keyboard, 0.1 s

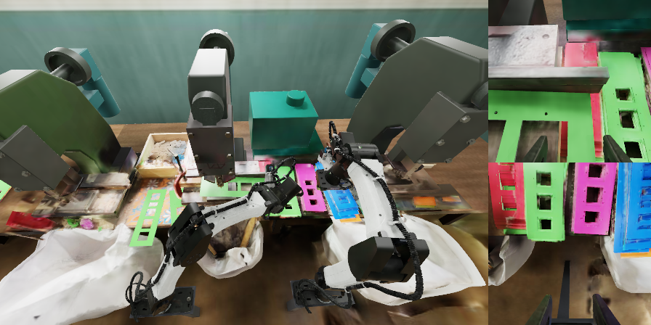R 297 592 400, -1 97 24, 100 0 5, 35. L 98 675 455, -5 60 80, 100 1 5, 47. Camera 873, 0 75 66, 100 0 0

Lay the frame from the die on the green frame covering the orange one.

-
